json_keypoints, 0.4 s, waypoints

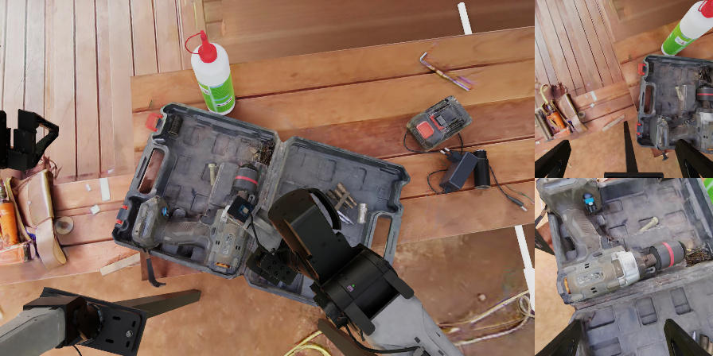R 223 17 141, 19 53 -83, 94 -34 0, 76. L 270 357 317, 48 0 -88, 2 -100 1, 95. Camera 157 -1 769, 25 5 -97, 22 -98 0
{"right": {"points": [200.3, -46.6, 240.8, 178.1, 32.9, 141.3, 268.5, 0.1, 141.4]}, "left": {"points": [212.6, 357.6, 422.0, 270.9, 300.1, 317.2, 269.2, 414.7, 316.1]}}

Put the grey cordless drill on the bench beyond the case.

{"right": {"points": [215.6, 73.1, 166.7, 158.8, 136.4, 69.3, 253.7, 151.0, 70.8]}}
